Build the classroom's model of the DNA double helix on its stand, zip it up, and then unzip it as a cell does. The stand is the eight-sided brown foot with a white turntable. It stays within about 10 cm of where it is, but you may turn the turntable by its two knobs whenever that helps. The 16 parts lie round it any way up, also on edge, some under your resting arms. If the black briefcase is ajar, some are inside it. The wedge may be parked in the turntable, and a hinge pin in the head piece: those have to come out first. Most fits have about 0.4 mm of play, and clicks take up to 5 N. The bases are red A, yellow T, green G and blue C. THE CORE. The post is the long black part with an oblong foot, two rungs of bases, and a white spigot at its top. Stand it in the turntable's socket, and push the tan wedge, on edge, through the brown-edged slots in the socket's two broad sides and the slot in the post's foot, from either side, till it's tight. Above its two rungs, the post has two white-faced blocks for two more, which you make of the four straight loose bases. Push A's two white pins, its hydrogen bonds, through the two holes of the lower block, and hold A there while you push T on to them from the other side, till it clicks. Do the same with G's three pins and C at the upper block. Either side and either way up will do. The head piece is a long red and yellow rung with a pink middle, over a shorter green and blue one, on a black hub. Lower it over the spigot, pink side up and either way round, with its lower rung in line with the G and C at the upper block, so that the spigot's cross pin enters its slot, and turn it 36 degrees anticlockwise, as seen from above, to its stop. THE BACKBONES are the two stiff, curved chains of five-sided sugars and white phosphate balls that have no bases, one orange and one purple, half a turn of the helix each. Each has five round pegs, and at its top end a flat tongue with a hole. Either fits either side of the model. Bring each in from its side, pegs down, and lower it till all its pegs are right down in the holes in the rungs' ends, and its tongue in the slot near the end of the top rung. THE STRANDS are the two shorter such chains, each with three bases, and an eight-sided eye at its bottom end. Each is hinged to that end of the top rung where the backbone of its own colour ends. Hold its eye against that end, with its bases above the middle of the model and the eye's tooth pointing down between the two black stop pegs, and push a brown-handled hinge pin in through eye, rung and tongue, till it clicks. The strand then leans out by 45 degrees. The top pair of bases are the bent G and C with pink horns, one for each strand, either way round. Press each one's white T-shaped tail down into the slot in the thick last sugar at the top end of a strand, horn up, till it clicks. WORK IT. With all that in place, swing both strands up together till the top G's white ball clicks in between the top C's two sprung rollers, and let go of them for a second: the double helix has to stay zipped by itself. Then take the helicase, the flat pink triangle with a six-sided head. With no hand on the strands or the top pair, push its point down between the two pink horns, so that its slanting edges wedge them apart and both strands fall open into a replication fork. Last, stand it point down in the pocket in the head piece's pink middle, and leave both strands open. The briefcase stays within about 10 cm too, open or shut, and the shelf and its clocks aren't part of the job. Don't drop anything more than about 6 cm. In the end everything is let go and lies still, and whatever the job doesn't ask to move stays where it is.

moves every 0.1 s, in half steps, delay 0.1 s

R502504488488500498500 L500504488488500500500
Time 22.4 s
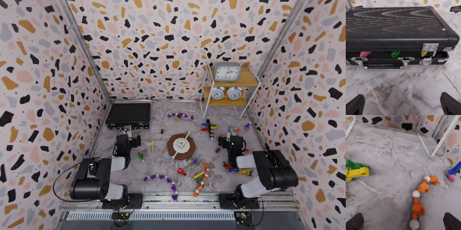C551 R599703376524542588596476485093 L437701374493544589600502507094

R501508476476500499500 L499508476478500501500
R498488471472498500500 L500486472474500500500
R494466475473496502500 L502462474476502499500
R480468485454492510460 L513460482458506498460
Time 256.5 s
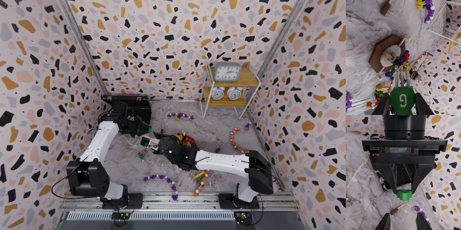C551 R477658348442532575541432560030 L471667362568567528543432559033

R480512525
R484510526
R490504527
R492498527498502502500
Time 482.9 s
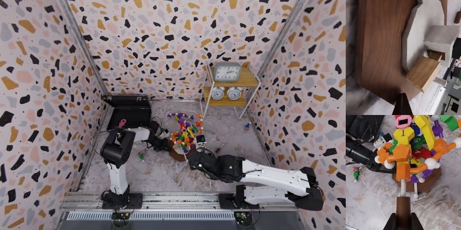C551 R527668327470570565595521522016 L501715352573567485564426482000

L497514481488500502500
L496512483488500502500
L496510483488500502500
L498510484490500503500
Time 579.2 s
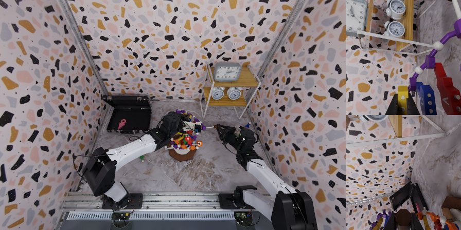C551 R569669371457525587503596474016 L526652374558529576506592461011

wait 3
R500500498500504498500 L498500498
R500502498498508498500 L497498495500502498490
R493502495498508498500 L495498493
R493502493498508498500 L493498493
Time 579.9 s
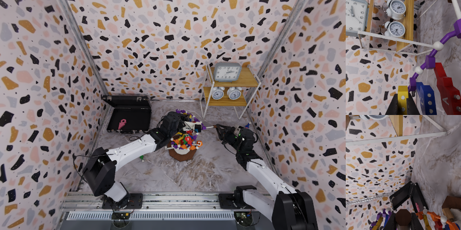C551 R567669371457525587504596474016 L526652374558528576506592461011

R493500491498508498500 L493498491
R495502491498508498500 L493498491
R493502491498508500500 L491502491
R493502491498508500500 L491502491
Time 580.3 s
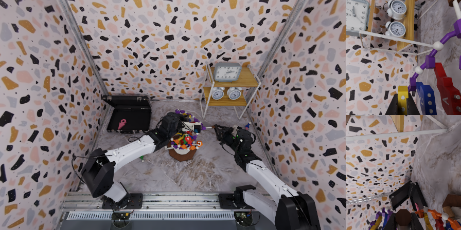C551 R565668370458525587505597475016 L525651373558527576507592462011

R491502491498506500500 L491504491
R493500493 L493504493
R497502495 L493506495
R497502495500504500500 L494506497
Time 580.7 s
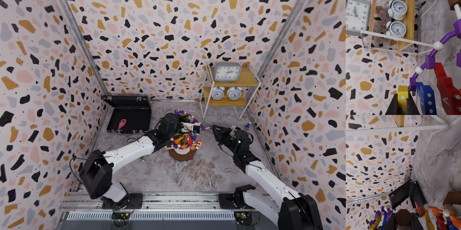C551 R562668368458525587505597475016 L524651372559527576507592462011

R497500495 L496506497
R495500495500502500500 L496504497
R493500495 L496504497
R496500497 L496504497
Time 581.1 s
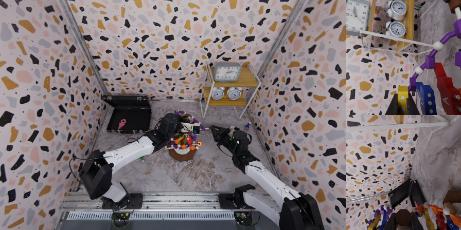C551 R560668368458526587506596474016 L524651372559527576507592462011

L498504500
R506500499
R506500499
R506500499
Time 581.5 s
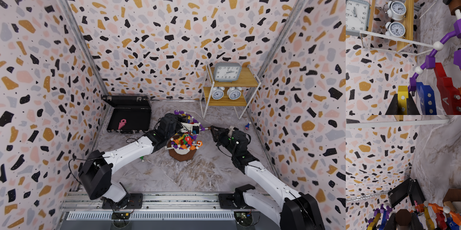C551 R560668368457526587506596474016 L523651372559527576507592461011

R506500501
R506500501
R504500501
hold
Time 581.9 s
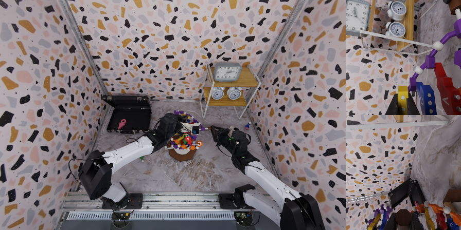C551 R560668368458526587506596474016 L523651372559527576507592462011

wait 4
L500502500498500500490
R502500500500502502500 L500502502
hold
hold
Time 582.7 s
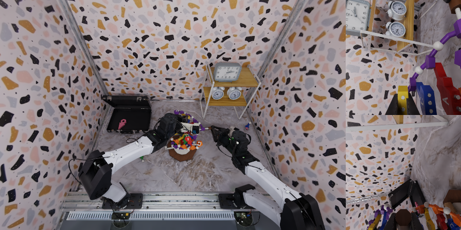C551 R560668368459526588505596474016 L523651372559527576507592461011

hold
hold
R500500500 L498502502
R498500502 L496502499
R496498501 L494500499
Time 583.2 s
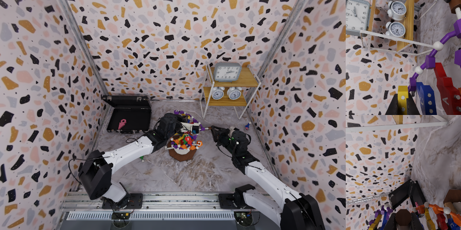C551 R560668368459526588505596474016 L523651372560527575507592461011

R496498501 L494500499
R494498501 L492500499
R494498501500496500500 L492500497
R492498501 L492500497
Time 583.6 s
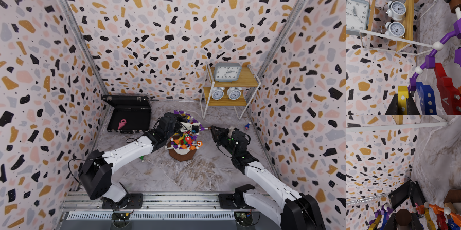C551 R560668367460526588505596474016 L523651373560527575507592461011

R492498503 L490500497
R490498503 L488500496
R488498502 L486500496
R486498502500494500500 L486500496
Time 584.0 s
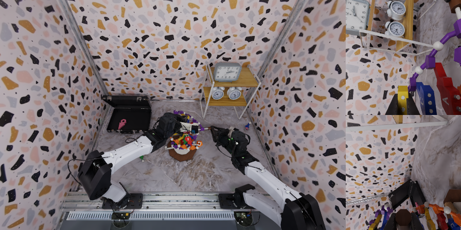C551 R560668367460526588505596474016 L522651372560528575507591460011

R485498504 L486502496
R485498504 L486500496
R485498504498494500500 L488500496
R483496504498494500500 L488500496
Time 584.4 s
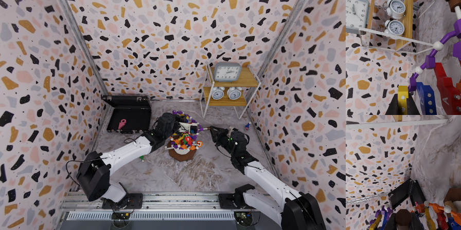C551 R559668367459526587505596474016 L521652372560528575507591460011

R483496504498492500500 L488500496
R481496503498492500500 L486498496
R483496504498492500500 L488498496
R483496504500492500500 L490498497
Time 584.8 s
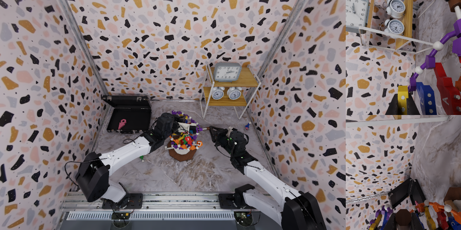C551 R558668367458526587505596473016 L520652372560528575507591460011

R485496504500494500500 L492498497
R487494504500494500500 L494498497
R489494505498494500500 L494498497
R489494505 L496498497
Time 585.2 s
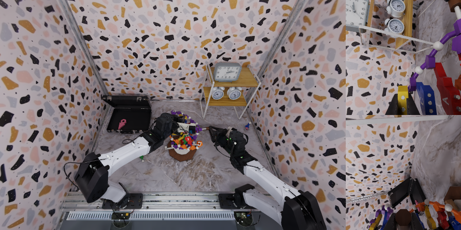C551 R557668367457526587505596473016 L519652372559528575508591460011

R492494503
R496496501
R498496500
R498496500
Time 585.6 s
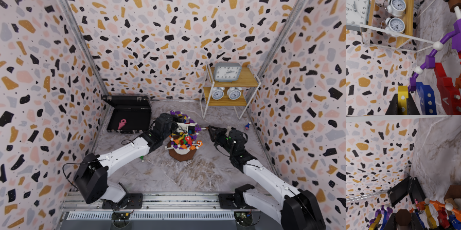C551 R556668368456527586505596472016 L518652372559528576508592461011

hold
hold
hold
hold
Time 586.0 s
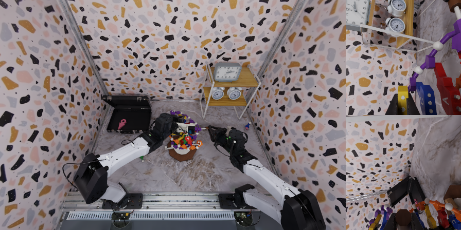C551 R556668368456528586506596472016 L518652372559528576508592461011

L500520498482502499490
L501538496464504497490
L502538500456504496490
L503536507454506495490
L505534509456506496490
L505530511460504496490
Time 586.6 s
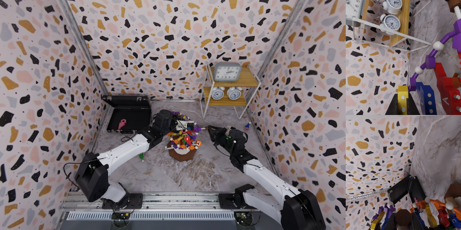C551 R556667368455527585506596472016 L517653374560537571510584447011

L504528513462504495490
L504524517464502495490
L505520511472502496490
L503516507482500497490
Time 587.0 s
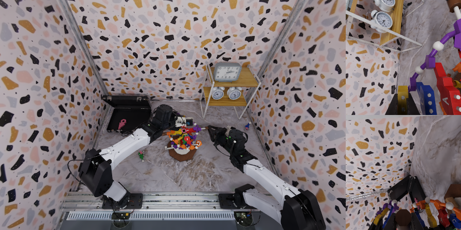C551 R556668368456527585506596472016 L517655376562545565511576436011

L504512503488500498490
L504512503490500499490
L504510503490500499490
L504510503490500499490
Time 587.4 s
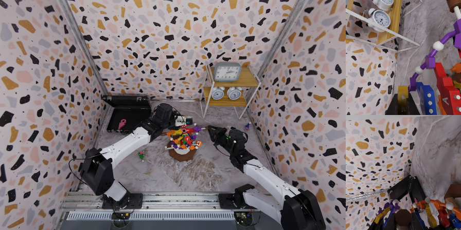C551 R556667368455527585506596472016 L517656376562546564512575435011

L504508503492500499490
L504508501
L504506501
L502504500
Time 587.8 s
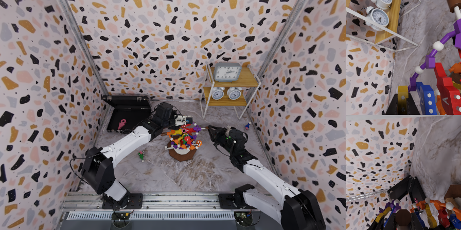C551 R556668368456527585506596472016 L517656377562547563513573433011

L502504500
hold
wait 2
L500502500500500502514
L500502500500500502512
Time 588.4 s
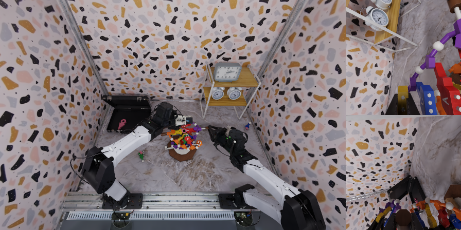C551 R556668368456527585506596472016 L517657377562548563513572432011

L500502500500500502510
L498492502
L498492502
L498492502
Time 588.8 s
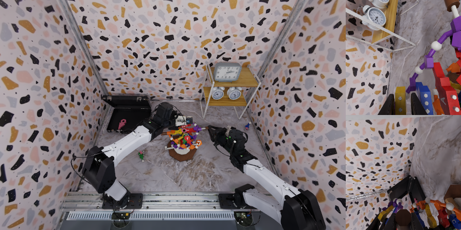C551 R556668368456527585506596473016 L518658377562549561512572431022

L489484494505498497500
L478476485507498495500
L473474478507498495500
L470470471509498495500
L464480467504498499500
L459494462500498502500
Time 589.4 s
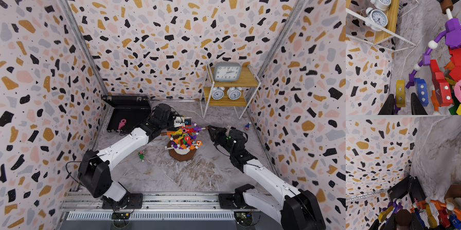C551 R556667368456527585506596473016 L515655373562547562512573432022

L452478453491498505500
L445456446487498508500
L430418437487492506500
L419386430488486502500
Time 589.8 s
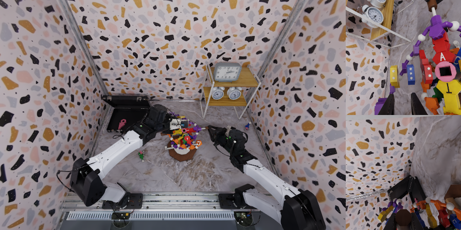C551 R556667368456527585506596473016 L509652367561552560510570429022

L419414418475470504478
L422458408461458506478
L450550416447446517494
L472616425440440526500
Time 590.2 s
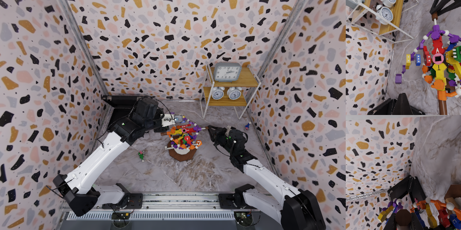C551 R556667368456527585506596473016 L501635356555556562518564426000

L472648427448432541500
L460652430458426551500
L449632422481428560500
L439610418500434567500
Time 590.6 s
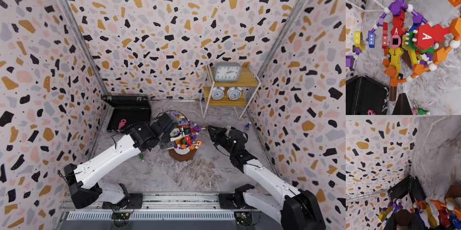C551 R556667368456527585506596473016 L502655341528581552525547415000

L447572436518450557500
L452542457530464547500
L458520472535474535500
L467512477538480530500
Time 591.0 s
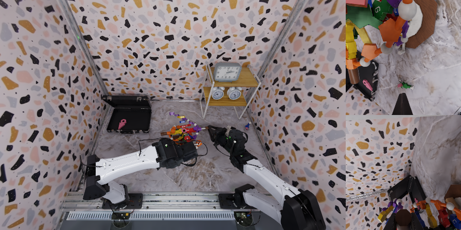C551 R556667368456527585506596473016 L501668327496583556524555420000

L497524492535488521500
L523536505532494515500
L520524515527494508500
L508508517522494501500
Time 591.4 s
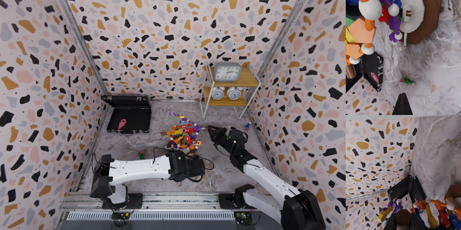C551 R556667368456527585506596473016 L503673324487575564519566427000

L496494516518494499500
L490492511514496500500
L488494510512498502500
L487494508512498504500
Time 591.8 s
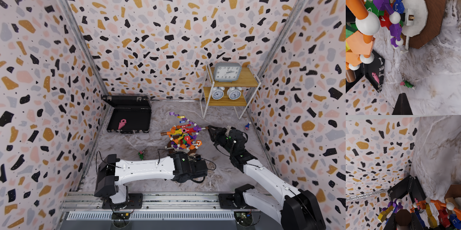C551 R556667368456527585506596473016 L505674325486573567521569430000

L489494506510498503500
L493492505506498501500
L493494503
L494496501
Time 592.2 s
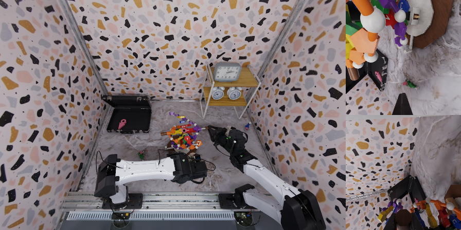C551 R556667368456527585506596473016 L504673326485570570521572433000

L494498499
L494498499
L496498499
hold
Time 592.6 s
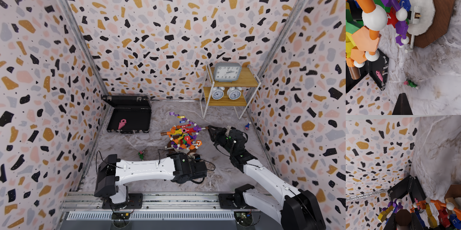C551 R556667368456527585506596473016 L504673326484569570521572434000

hold
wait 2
L516518498504502503500
L533534497507504507500
L546550503507506507500
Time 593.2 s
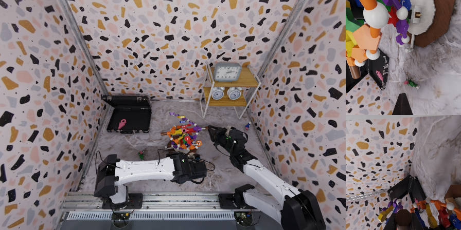C551 R556667368456527585506596473016 L504673326484569571520572434000

L555562510505506509500
L558560518504504503500
L561554523506504499500
L565560528506504499500
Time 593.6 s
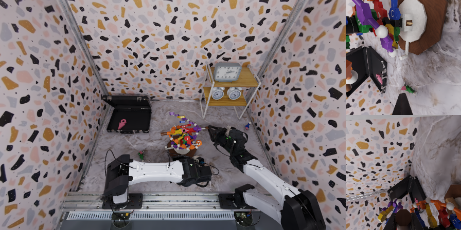C551 R556667368456527585506596473016 L511682326484567572516574435000

L566568532508504499500
L564570533506504499500
L554564534506502499500
L544560533504502501500
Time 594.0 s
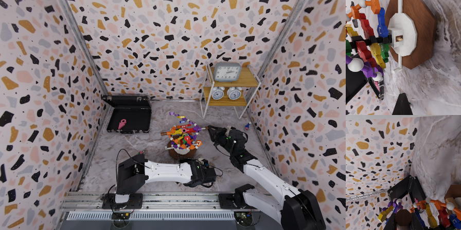C551 R556667368456527585506596473016 L518692329484566574514575436000

L542558532
L542560532
L538558534
L536552533504502501500
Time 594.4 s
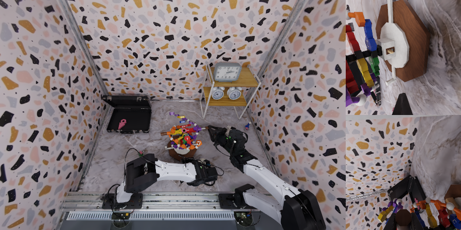C551 R556667368456527585506596473016 L522701332483565574513576436000

L533548535
L533548537
L522548542
L514542544
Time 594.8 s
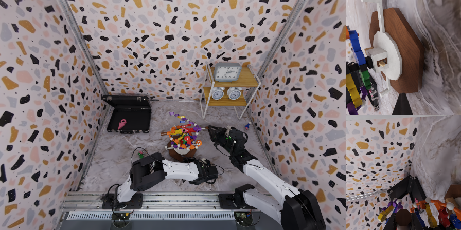C551 R556667368456527585506596473016 L524707336483565574512576436000

L508534540
L500536526502500502500
L496540514
L495538507
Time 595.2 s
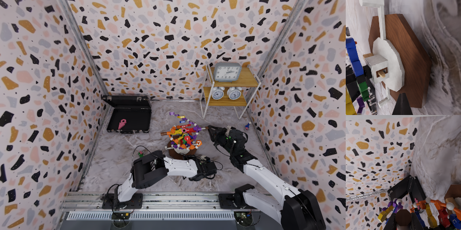C551 R556667368456527585506596473016 L525709340485565575515576437000

L495538505499498506500
L497536506499498506500
L497532506499498506500
L497530504497498506500
